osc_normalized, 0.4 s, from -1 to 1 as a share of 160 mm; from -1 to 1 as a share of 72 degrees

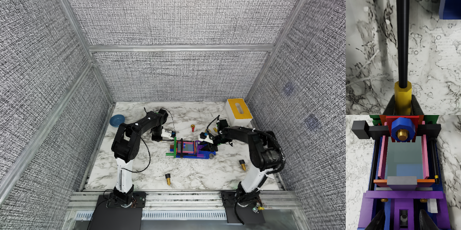R 292 -130 55, -2 74 -67, 100 -3 -6, 41. L 352 157 46, 1 4 -100, -100 4 -1, 16. Camera -138 52 897, 64 0 -77, 0 -100 -1

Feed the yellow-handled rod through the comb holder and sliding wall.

[0.001, -0.001, -0.004, 0.000, 0.000, 0.000, 0.10, 0.000, 0.000, 0.000, 0.000, 0.000, 0.000, 1.00]
